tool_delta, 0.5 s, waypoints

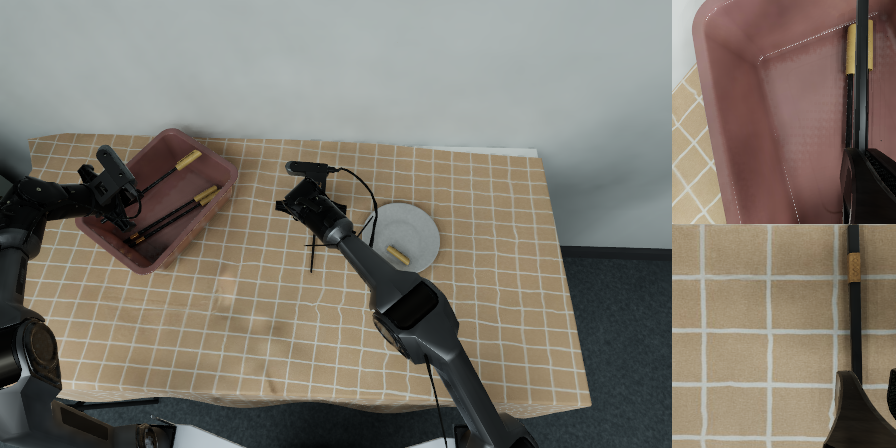R -49 831 403, 1 94 35, 100 1 -7, 23. L -402 734 389, 25 83 50, 62 26 -74, 5. Camera 874, 0 91 41, 100 0 0

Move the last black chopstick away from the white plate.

R504502500499502499499 L494484504500500501495
